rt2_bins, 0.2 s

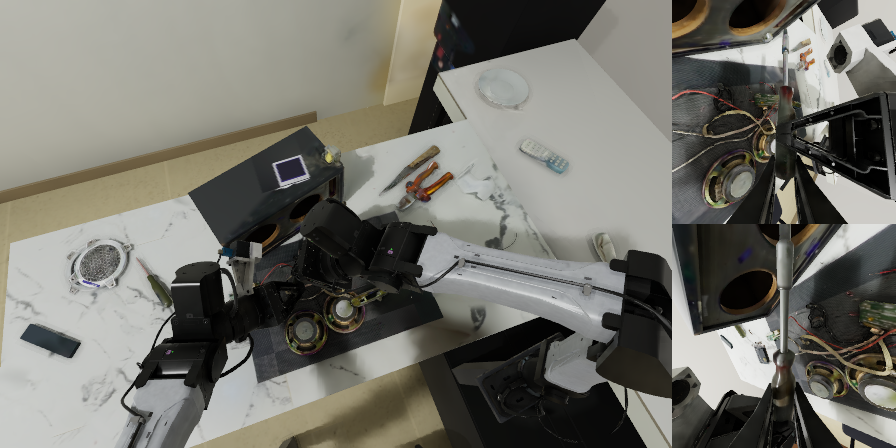R 347 31 132, 31 54 -78, -41 -66 -63, 21. L 320 52 132, 17 -81 -57, -28 -59 76, 20. Camera 171 40 720, 37 -17 -91, -41 -91 0

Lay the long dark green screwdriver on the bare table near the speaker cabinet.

0 129 128 128 128 128 128 255 127 127 128 127 127 127 255
